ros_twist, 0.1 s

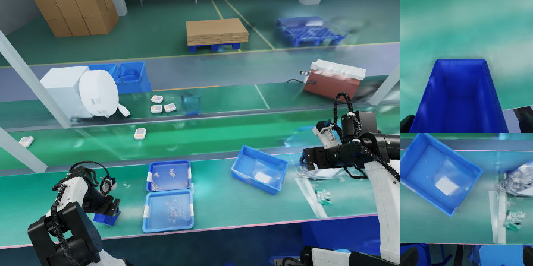R 272 -354 316, 47 0 -88, 2 -100 0, 94. L 251 449 76, -3 -2 -100, -21 -98 2, 92. Camera -54 51 850, 68 -2 -74, -7 -100 -3

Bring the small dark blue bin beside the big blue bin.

right_twist: {linear: {x: 0.000, y: 0.000, z: 0.000}, angular: {x: 0.00, y: 0.00, z: 0.00}}
right_gripper: {position: 0.094}
left_twist: {linear: {x: 0.001, y: -0.002, z: 0.010}, angular: {x: 0.01, y: -0.01, z: -0.05}}
left_gripper: {position: 0.094}
